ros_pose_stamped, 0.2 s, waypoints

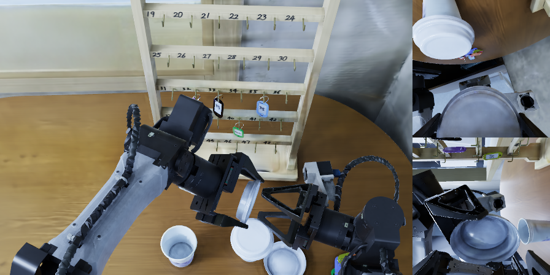R 318 -90 187, 35 94 -2, -2 -1 -100, 93. L 328 -61 182, -12 -76 -64, 90 -35 25, 81. Camera -2 -2 947, 51 2 -86, 1 -100 -2
right_pose: {position: {x: 0.3178, y: -0.0898, z: 0.1871}, orientation: {x: -0.701, y: 0.130, z: -0.120, w: 0.691}}
right_gripper: {position: 0.0929}
left_pose: {position: {x: 0.3280, y: -0.0611, z: 0.1824}, orientation: {x: 0.775, y: 0.466, z: -0.275, w: 0.326}}
left_gripper: {position: 0.0806}

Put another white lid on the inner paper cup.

right_pose: {position: {x: 0.3110, y: -0.1071, z: 0.1861}, orientation: {x: -0.714, y: 0.117, z: -0.125, w: 0.679}}
right_gripper: {position: 0.0932}
left_pose: {position: {x: 0.3320, y: -0.0320, z: 0.1811}, orientation: {x: 0.807, y: 0.433, z: -0.242, w: 0.320}}
left_gripper: {position: 0.0748}
